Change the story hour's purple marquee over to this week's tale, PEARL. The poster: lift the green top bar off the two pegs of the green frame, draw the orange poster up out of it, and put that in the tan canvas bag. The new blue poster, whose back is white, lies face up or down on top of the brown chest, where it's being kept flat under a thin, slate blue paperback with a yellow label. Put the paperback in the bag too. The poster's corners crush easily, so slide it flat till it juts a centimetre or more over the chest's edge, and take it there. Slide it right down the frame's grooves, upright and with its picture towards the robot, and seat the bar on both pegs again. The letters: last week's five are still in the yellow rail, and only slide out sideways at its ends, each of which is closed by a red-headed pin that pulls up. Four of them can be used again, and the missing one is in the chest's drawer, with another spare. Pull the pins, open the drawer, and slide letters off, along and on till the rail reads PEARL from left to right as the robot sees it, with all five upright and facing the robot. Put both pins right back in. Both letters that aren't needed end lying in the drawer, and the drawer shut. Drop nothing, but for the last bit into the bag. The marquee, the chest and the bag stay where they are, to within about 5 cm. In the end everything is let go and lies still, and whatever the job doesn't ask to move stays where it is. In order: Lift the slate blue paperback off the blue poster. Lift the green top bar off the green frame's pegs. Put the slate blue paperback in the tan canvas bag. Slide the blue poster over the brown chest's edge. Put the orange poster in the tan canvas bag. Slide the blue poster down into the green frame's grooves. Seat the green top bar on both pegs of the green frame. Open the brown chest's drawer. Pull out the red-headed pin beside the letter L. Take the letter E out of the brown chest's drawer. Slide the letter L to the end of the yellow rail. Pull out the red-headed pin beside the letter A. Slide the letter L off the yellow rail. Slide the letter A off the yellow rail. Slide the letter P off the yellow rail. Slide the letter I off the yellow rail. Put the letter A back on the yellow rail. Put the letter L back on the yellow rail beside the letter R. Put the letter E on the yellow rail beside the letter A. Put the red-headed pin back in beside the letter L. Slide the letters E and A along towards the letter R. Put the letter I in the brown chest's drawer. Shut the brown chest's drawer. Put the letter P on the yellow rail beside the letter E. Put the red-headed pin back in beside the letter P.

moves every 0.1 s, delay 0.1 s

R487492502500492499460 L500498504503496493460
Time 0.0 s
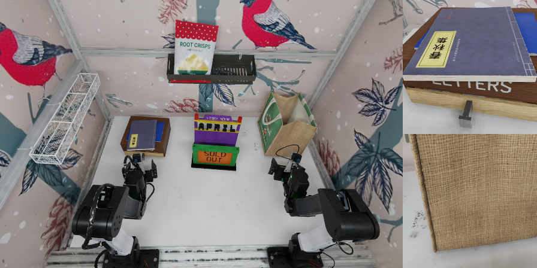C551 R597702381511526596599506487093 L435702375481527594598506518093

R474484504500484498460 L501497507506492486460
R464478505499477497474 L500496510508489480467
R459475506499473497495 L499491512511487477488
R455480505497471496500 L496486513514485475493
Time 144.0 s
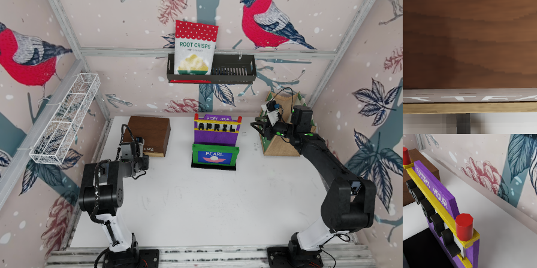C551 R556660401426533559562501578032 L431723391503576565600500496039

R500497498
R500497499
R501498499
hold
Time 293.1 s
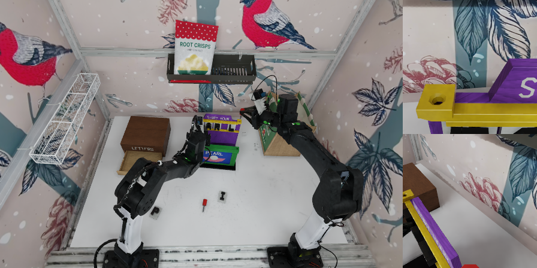C551 R544653410427532560564500577016 L501678411507515599600499493032

L516508503499501501500
L515508504
L514508504
L514509503499501501500
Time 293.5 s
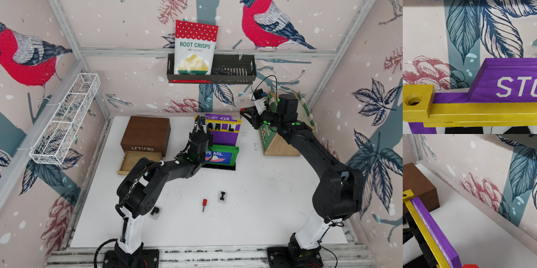C551 R544653410427532560564500577016 L504678411508515598600499492032

L514509503
L514509503
L515509503
L513509503
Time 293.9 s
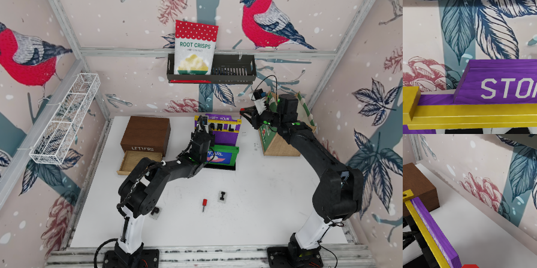C551 R544653410427532560564500577016 L507678411510515598600499491032

L510510503
L507510504
L506509504
L505509504
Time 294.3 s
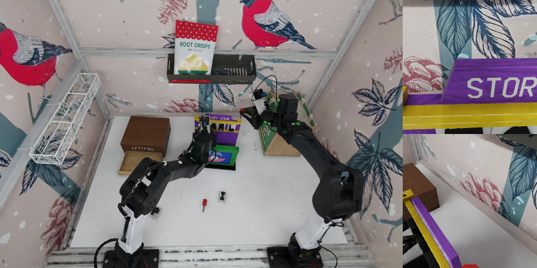C551 R544653410427532560564500577016 L508678410510516598599499490032

L506508504
L505508503
L503506501
L501502500
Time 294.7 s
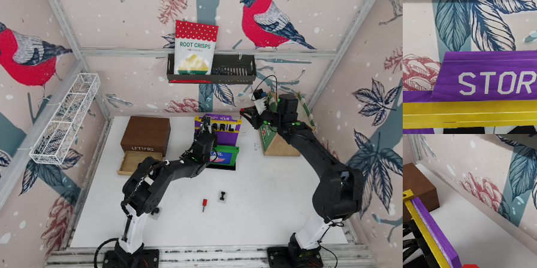C551 R544653410427532560564500577016 L509680411509517598600499491032

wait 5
L497495493501500499500
L495490487502500498500
L494491476
L492488468
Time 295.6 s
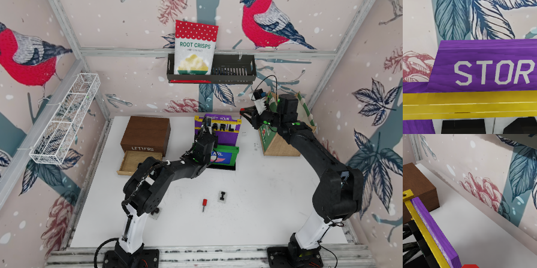C551 R544653410427532560564500577016 L509682410509518598600500491032

L507472468503506498500
L522458471504512498500
L535461481502517499500
L539473488499520502500
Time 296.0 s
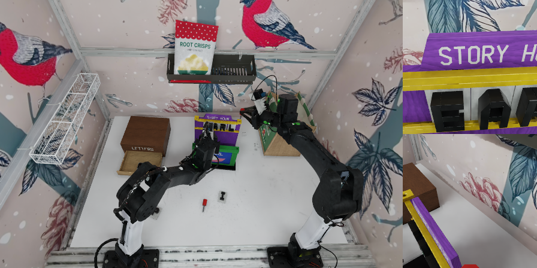C551 R544653410427532560564500577016 L513678401515517597599499485032

L536483494498518503500
L530488495498517504500
L526492494498515504500
L524494494498513504500
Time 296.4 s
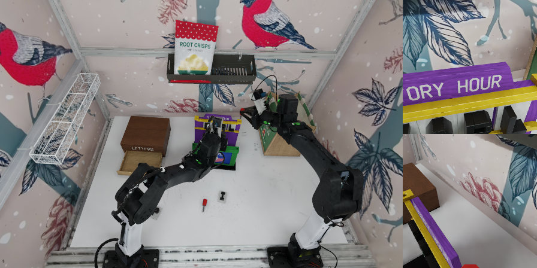C551 R544653410427532560564500577016 L523671401529518594596499471032

L521495494498512504500
L518497495499510503500
L515500496499509503500
L514501496499508503500
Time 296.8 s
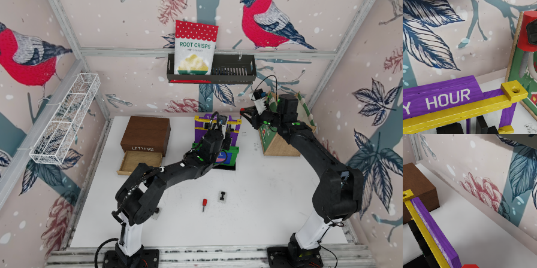C551 R544653410427532560564500577016 L528668400537519591593499463032

L513500497499507503500
L510500497499506503500
L507501497500505502500
L504500497500504502500
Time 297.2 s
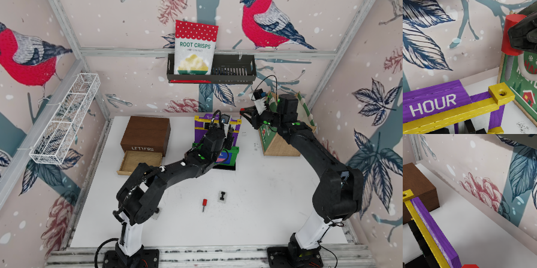C551 R544653410427532560564500577016 L531667400540520589591500459032

L502498497501503501500
L501498497501503501500
L502497497501503501500
L502497497501503501500
L501497497
L501497497
L501497497
